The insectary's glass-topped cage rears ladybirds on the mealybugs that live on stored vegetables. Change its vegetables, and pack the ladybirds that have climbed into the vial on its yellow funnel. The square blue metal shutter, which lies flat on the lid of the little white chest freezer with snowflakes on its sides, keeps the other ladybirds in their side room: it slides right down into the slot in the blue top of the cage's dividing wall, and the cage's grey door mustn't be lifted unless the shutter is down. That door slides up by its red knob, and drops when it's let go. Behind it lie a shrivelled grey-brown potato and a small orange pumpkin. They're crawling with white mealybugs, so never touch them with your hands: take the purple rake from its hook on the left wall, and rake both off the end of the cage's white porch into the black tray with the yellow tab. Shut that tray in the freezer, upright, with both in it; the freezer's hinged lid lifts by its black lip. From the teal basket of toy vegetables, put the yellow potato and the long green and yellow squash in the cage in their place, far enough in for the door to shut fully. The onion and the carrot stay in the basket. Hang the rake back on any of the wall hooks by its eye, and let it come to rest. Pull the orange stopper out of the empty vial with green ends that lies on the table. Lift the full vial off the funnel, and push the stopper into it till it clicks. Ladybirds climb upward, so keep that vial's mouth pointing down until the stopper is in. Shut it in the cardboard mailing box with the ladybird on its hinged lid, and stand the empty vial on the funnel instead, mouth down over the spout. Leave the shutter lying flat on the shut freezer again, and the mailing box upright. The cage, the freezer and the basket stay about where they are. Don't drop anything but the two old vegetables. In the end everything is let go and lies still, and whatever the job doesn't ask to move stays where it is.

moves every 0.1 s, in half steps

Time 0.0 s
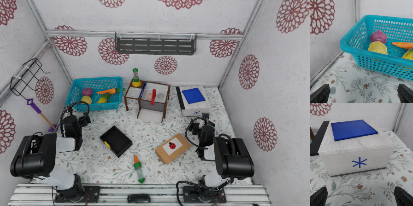C550 R571693382509529595600499491092 L387688386463530588592498539092

R489476481493498515460 L523492481489514508477
R480452461486498529460 L548484464477528516477
R471426438478498545478 L569470449468542525487
R465430422469498556500 L584470443462552529500
R462474414452498563500 L591498438453556533500
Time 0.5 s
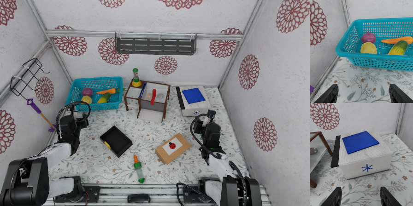C550 R567675374501530595598517493053 L395678379474533591597511523070

R456514404440498567500 L590516434447558535500
R457546398434500569500 L590520434446560538500
R458548395435504571500 L588518431449562539500
R458546400441508569500 L589516428453562538500
R458540402445510568500 L586518424456562538500
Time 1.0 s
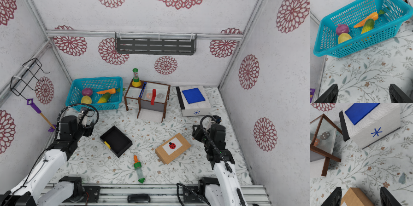C550 R560679357485556582585550481053 L412677367496553585593534483070

R456554404447514567500 L583516424459562539500
R455562402446516565500 L579514425460562540500
R457570408449516563500 L575512425464562540500
R459586411449518560500 L572510425467562540500
R465584422455516551500 L568514423467562540500
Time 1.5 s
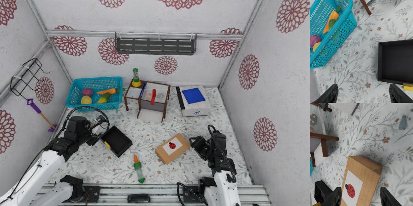C550 R553690341470568567559568458053 L428677355512570571568546443070

R467570435462514547500 L566512424470562541500
R475546454474510536500 L561512427473560541500
R481532467481508528500 L560512428476560542500
R484518477488504518500 L555516429476558542500
R490508485493502510500 L554516430478558542500
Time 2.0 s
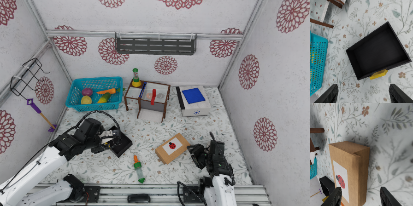C550 R550698334462571560544571444053 L443678342521582553526548416070

R492504489496500508500 L550514433480558541500
R493504490496500505500 L550512433482560540500
R493504490 L550512435482560540500
R494504492 L550514435483560539500
R496506491 L547516435484560540500
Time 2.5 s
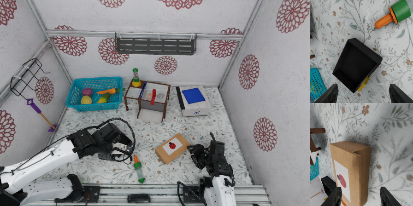C550 R550698334461570560542571444053 L457681330518592535479539410070

R496506491 L546516433486560539500
R496506491 L547514435486562539500
R496506491 L545518436486562539500
R496506491 L544520437486562539500
R496506491 L543522436486564539500
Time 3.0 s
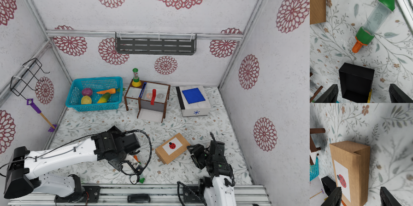C550 R550698334461570560542571444053 L471684319510597523438524426070

R496506491 L544524437485564538500
R494506492 L547526438487564536500
R494506492 L543528443487558534500
R494506492 L538528446488554531500
R496506491 L524522458488542525500
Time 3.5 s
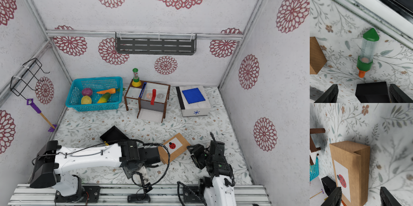C550 R550698334461570560542571444053 L485689310502598518412510453070

R496506491 L514516468491534521500
R497506492 L498510477493522517500
R495504493 L487506482493512515500
R495504493 L480504485493506515500
R495504493 L479504488494504512500
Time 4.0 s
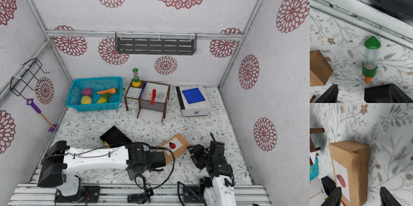C550 R550698334461570560542571444053 L488690308500599517407507463070

R495504493 L481504487494504512500
R495504493 L482504488494504512500
R495504493 L482504488494502512500
R498502494 L482504488494502512500
R497502495 L482504488494502512500
R495502493 L482504488494502512500
R495502493 L482504488494502512500
R497502495 L482504488494502512500
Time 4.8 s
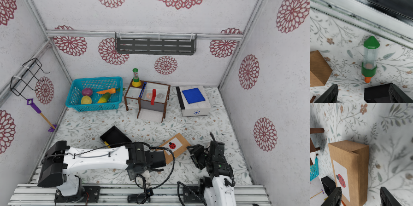C550 R550698333461570559542571443053 L488690307499599516407505463070

R497502495 L482506488495502511500
R497502495 L486504490496502508500
R497502495 L491502494
R497502495 L495502496
R497502495 L496502498
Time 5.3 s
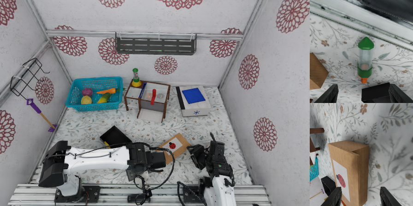C550 R550698333461570559542571443053 L486690306496599515407502464070

R497502495 L496502498
R497502495 L498502497
R497502495 L496502498
R497502495 L496502498
R498502497 L496502498
L496502498
L496502498
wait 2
R490506517 L497532502
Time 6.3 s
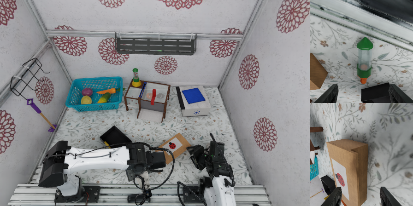C550 R549699333460571558542571443053 L486690306496599514407501464070

R478510535 L495560506
R470514551503502498500 L491586509500502503500
R475512564508508497500 L497594510
R483484573512512496500 L506582513
R489456579514514495500 L512570516501500492500
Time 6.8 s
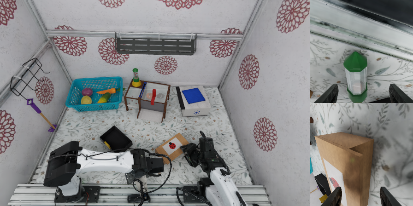C550 R542704337457574551545567441053 L483705306491599513406496466070

R492428569506514491500 L512554516501500492500
R492404565500512486500 L510548515501500492500
R492402557492512481500 L509540513501500494500
R491418543482510478500 L504538512
R490434539478510476500 L502526510500498497460
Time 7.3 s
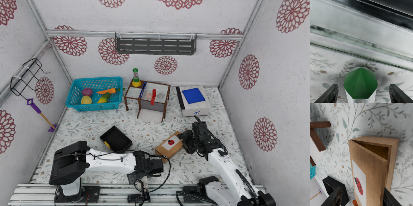C550 R537689347463580547549560436053 L484713307494599514406499467060

R489444537475510476500 L500516507500498497460
R487448541477510475500 L500510507500498497466
R484456543477510475500 L497508507500498497485
R482468544476510473487 L497508507500498497486
R481478545472510471487 L497508507500498497486
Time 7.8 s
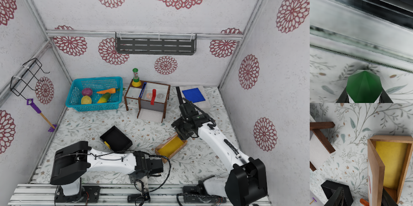C550 R530681356474591533555542428044 L484714307494599514406499467032

R482488547475510471493 L497508507
R480494548477508475500 L497508507
R484502543485508479500 L495472506
R484506543491506484500 L492438506
R488506535496506488500 L479404505
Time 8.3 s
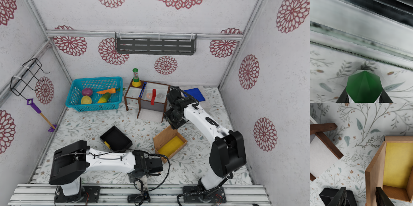C550 R523681366483596522558528423040 L483712308494599513406498466032

R490504534500506490500 L468372503
R500470514504504492500 L463362509500486486490
R512438499504504492500 L454370518497476482490
R508418487514490500500 L468396527495462472490
R501410480525478507500 L487416534492452464490
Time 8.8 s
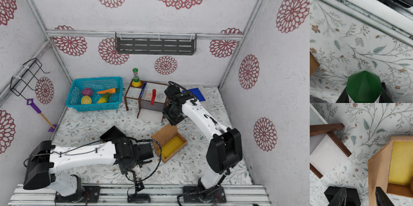C550 R522676368483596523558528424040 L478691312503599513410508458032

R493422476534464513510 L503430535490448458490
R482436478539454517510 L512434538489446454490
R474454487543448519506 L517434537489446449490
R466458497547446518500 L523430540490444444490
R462454505554446518500 L524428542488446442490
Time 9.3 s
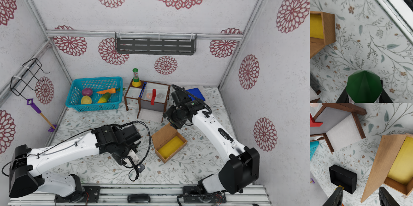C550 R519666361463586535571550451050 L476680321526596512436526428032

R463446509560448519500 L528424544487446440490
R463444509564450518500 L531420547488448438490
R464442511567450519500 L532418549488450435490
R464442511569452518500 L532412549489452432490
R464440511572452515500 L534406552489454429490
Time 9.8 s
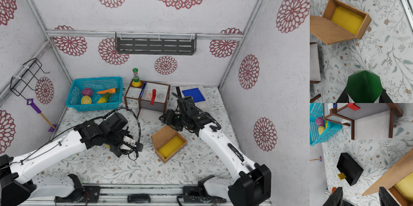C550 R514663359444571543574566488050 L477671329548586517470533411032

R464440511574454514500 L535400553491458428490
R464438508576456515500 L535396556490460426490
R466438507578458513500 L536390558493462424490
R465438505581460514500 L534382559493464421490
R467436506582460513500 L534374562497466419490
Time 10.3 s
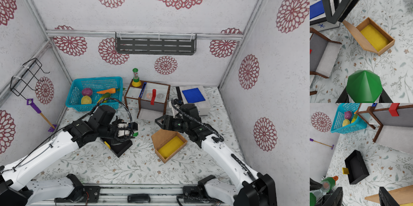C550 R507660356426549546566567535050 L479660340570566528513527405032

R466436504584462512500 L531366564497468416490
R467434501586464510500 L530360567500472414490
R469436498587466512500 L527354566502474413490
R469440495587468512500 L525354563506480418490
R469442495587468512500 L523356557509484423490
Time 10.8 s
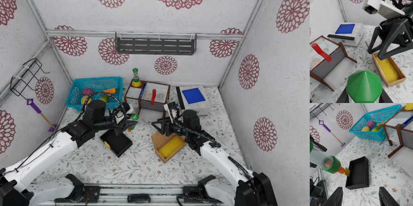C550 R502658355414527543551548571050 L481647353583538541541509409032

R470444492587470509500 L520372545513490435490
R470450492586472510500 L514390534514494446490
R474458491579476508500 L512414516511498463490
R476462490572478508500 L511432502510502476490
R479460491562482508500 L509442496510502483490
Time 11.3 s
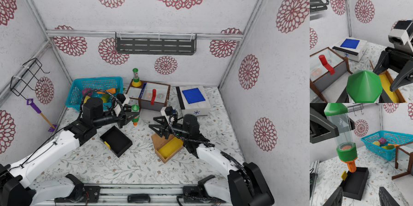C550 R498657353407510535536518591050 L483640358586523545546498411032

R484462492552486507500 L508444497512502486490
R489466495537492508500 L506444498512502486490
R493472497526496506500 L506444498515502487490
R496478501516500506500 L508444497515502487490
R496484501512500504500 L508446497515502487490
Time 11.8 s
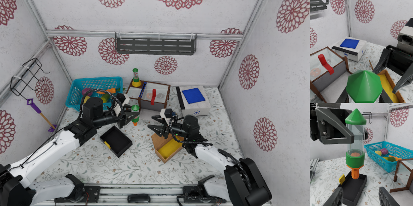C550 R497654352405502531531503595050 L483640358587523544546497411032

R497488502508502504500 L506446498515502487490
R497490502507502503500 L506444498515502487490
R497490502507502503500 L506444498515502487490
R498490504507502503500 L506444498515502487490
R498490504505502504500 L506446498515502487490
R498490504 L506446498515502487490
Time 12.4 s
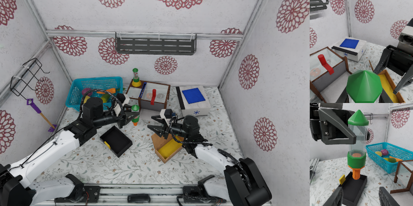C550 R496653352405502530530502595050 L483640358587523544546497411032

R498490504505502504500 L506444498515502487490
R498490504 L506446498515502487490
R498492504 L506446498515502487490
R498492504 L506446498515502487490
R498492504 L506446498515502487490
R500500500500500500500 L500500500500500500490
L500500500
hold
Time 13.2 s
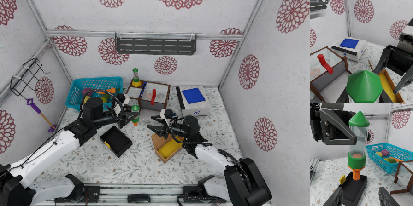C550 R496653351405502530530502595050 L483640357587523544546496411032

hold
L501494502
L503480500507500495490
L506452501514500488490
L507438500517500486490
L506440501518500487490
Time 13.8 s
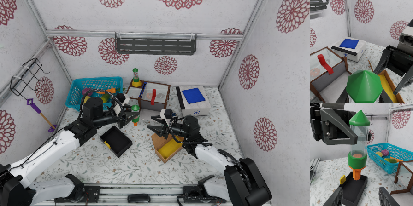C550 R496653351405502530530502595050 L483640358587522544546496411032

L503446500516500488490
L501450502515500490490
L501452502513500491490
L502454499513500491490
L502454499513500491490
L502454499513500491490
L502456499513500491490
L502456499511500492490
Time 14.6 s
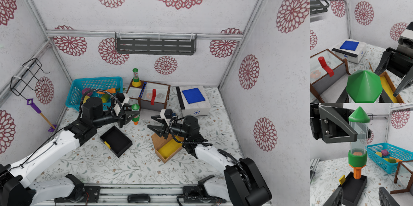C550 R496653352405502530530502595050 L483639358587521544546497411032

L502456499511500492490
L500456500511500492490
L500456500511500492490
L502456499511500492490
L503456498511500492490
L502456499511500492490
L500456500511500492490
L500500500500500500490
L500500500
hold
hold
L502496499
hold
L500498500
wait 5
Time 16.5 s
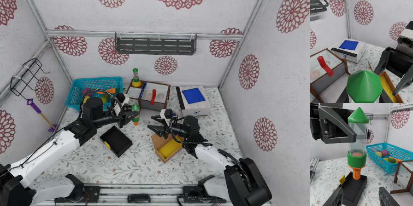C550 R496653352405502530530502595050 L483639357587521544545497411032

hold
L500488500503500498490
L503464500510500493490
L504452499513500491490
L502454499513500491490
L500458500511500492490
L500462500510498493490
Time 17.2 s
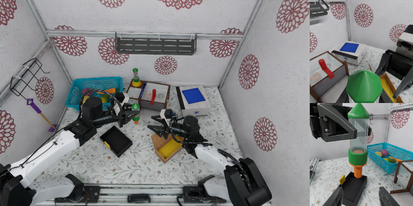C550 R496653352405502530530502595050 L484637358588519544545498411032

L500466500508500494490
L499468498507498495490
L497468500507498495490
L499468498507498495490
L497468500507498495490
L497468500507498495490
L497468500507498495490
L497468500507498495490
L497468500507498495490
L497470500507498495490
L497474500508498497490
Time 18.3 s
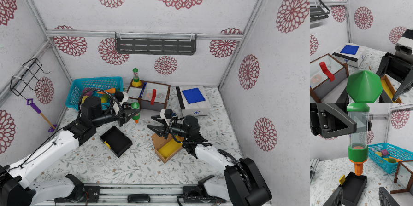C550 R496653352405502530530502595050 L484635358588517545545499411032

L498484501
L500492503
L500494503
L500494503
L500494503
L500494503
L500494503
L500494503
L501494502
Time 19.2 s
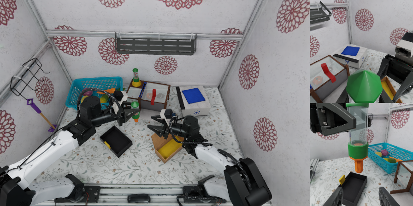C550 R496653352405502530530502595050 L483633358588516546546499411032

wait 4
R500498500
R500494503504502502500
R498492504
R498492504
R498492504
R501492504
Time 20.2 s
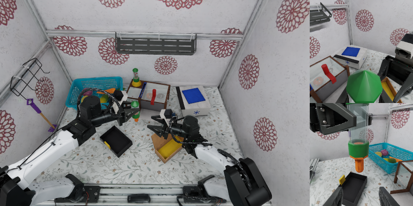C550 R496653352405502531531502595050 L483633358588515546546500411032

R500492503
R500492503
R500492503
R500492503
R500492503
R500492503
R500492503
R501494502
R500494500
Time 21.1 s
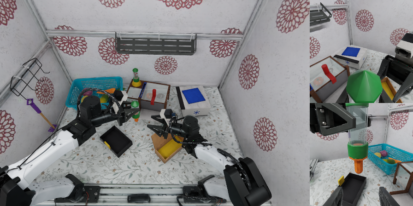C550 R496653352405501531531501595050 L483633358588515546546500411032

R500496500
R500496500
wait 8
R474494508504500502500
R450492516
R454492518
R459494522504504502500
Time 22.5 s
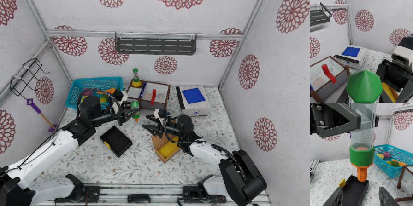C550 R489653353404501529529501596050 L483633358588515546546500411032

R465496520504506502500
R458500517
R470498514
R479494515
R480492514
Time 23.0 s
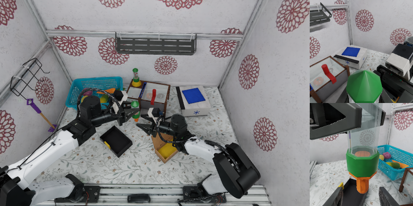C550 R483654354405501530530501595050 L483633358588515546546500411032

R479494512
R481498511
R484498512
R484496512
R481496511501500502500
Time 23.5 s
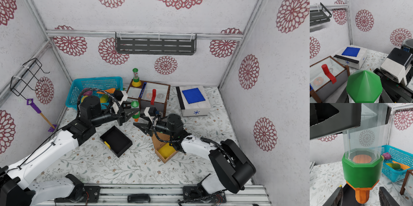C550 R479655356405501531531501595050 L483633358588515546546500411032

R484496509
R490496507501500502460
R496496505501500502460
R498494504501500502476
R498494504501500502490
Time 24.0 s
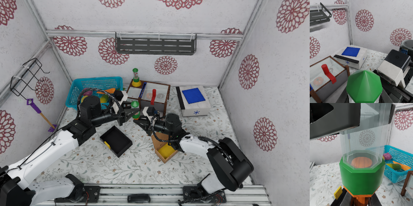C550 R478655356405501531531501595018 L483633358588515546546500411032

R498494504501500502490
R498494504501500502490
R498494504
R498494504
R500494503
R498494501
R498496501
R498496501
R498496501
R500496500
R500496500
R500496500
R500496500
R500496500
R500496500
R500514500495500496490 L499484498505500497490
R500532500490500493490 L500466500511500492490
R500550500485500489490 L499448498516500488490
